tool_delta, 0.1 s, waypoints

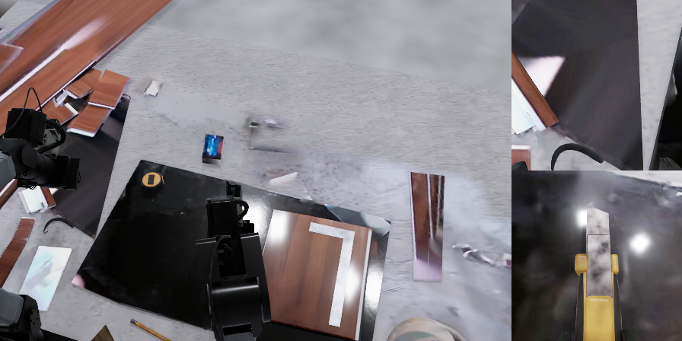R -51 1009 611, 6 73 68, 100 0 -9, 31. L -445 896 677, 1 89 46, 100 1 -4, 82. Camera 1035, 0 79 61, 100 0 0

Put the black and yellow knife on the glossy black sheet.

R505500497500502501469 L500500500500500500501
